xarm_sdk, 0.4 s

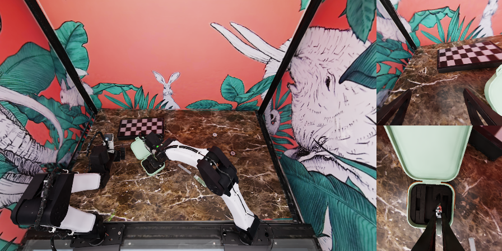R 331 98 55, 28 29 -91, 68 -73 -2, 10. L 384 324 107, 91 15 -38, 8 -98 -19, 91. Camera -105 -49 869, 64 -2 -77, -1 -100 2
right.set_servo_cartesian([331.3, 97.8, 54.5, -178.6, -23.9, 42.6])
right.set_gripper_position(91)
left.set_servo_cartesian([384.3, 324.2, 107.4, -153.0, -64.7, -20.2])
left.set_gripper_position(850)

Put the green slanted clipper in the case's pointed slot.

right.set_servo_cartesian([343.5, 104.8, 47.6, -180.2, -27.3, 39.2])
right.set_gripper_position(41)
left.set_servo_cartesian([384.3, 324.2, 107.5, -153.0, -64.7, -20.2])
